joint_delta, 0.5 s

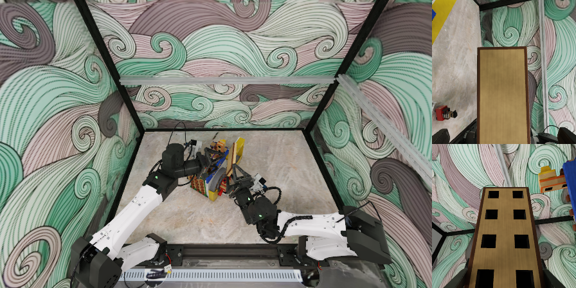R joints 71 77 36 55 49 94, 239 -3 297, 92 35 15, 5 28 -96, 63. L joints -27 64 55 -8 39 -70, 269 51 314, 38 -89 -23, -5 -27 96, 95. Camera -116 52 876, 65 1 -76, 0 -100 -1

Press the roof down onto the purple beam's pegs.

R500499500500500500460 L473539508535475485501
